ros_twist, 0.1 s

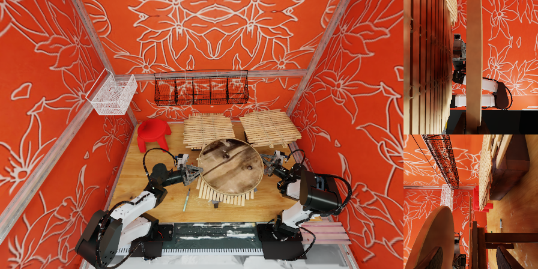R 312 -251 161, 67 74 1, 1 0 -100, 57. L 210 62 231, 26 -97 0, 0 0 100, 9. Camera -159 35 909, 66 2 -75, 0 -100 -3

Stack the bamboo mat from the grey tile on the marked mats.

right_twist: {linear: {x: 0.000, y: 0.000, z: 0.000}, angular: {x: 0.00, y: 0.00, z: 0.00}}
right_gripper: {position: 0.056}
left_twist: {linear: {x: 0.000, y: 0.000, z: 0.000}, angular: {x: 0.00, y: 0.00, z: 0.00}}
left_gripper: {position: 0.000}
